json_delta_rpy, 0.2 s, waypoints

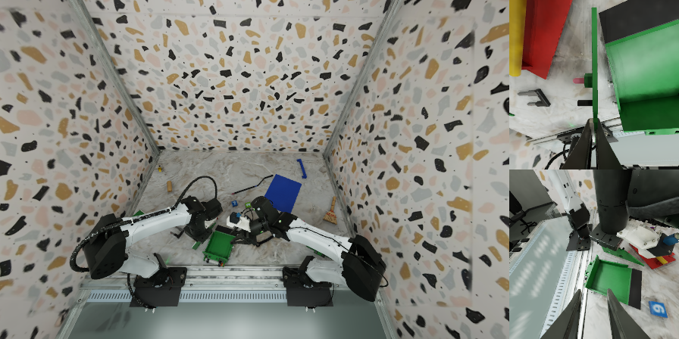R 112 8 158, -21 85 -49, 97 10 -24, 34. L 137 161 70, -7 12 -99, -53 -85 -6, 7. Camera -133 -52 872, 64 -3 -76, 0 -100 4

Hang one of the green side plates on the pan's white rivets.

{"right": {"position": {"x": -9.7, "y": 14.3, "z": -4.3}, "rotation": {"roll": 6.8, "pitch": -13.1, "yaw": 1.0}, "grip": 0.36}, "left": {"position": {"x": -14.6, "y": -1.4, "z": -11.1}, "rotation": {"roll": 0.6, "pitch": 5.9, "yaw": 9.9}, "grip": 0.00}}
